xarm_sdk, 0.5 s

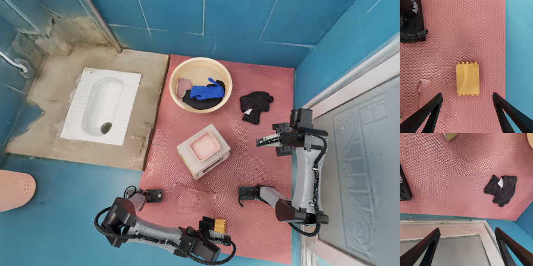R 246 -354 251, 20 -3 -98, 98 9 19, 93. L -153 -56 107, -5 -47 -88, -99 13 -1, 86. Camera 87 -14 975, 27 1 -96, -3 -100 -2
right.set_servo_cartesian([246.1, -353.8, 251.3, 168.8, 2.5, 95.0])
right.set_gripper_position(850)
left.set_servo_cartesian([-153.3, -56.1, 106.6, -179.2, -28.0, -98.0])
left.set_gripper_position(782)

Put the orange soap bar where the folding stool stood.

right.set_servo_cartesian([246.1, -353.7, 251.3, 168.8, 2.5, 95.0])
right.set_gripper_position(841)
left.set_servo_cartesian([-153.4, -56.3, 119.8, -179.7, -29.1, -97.7])
left.set_gripper_position(783)
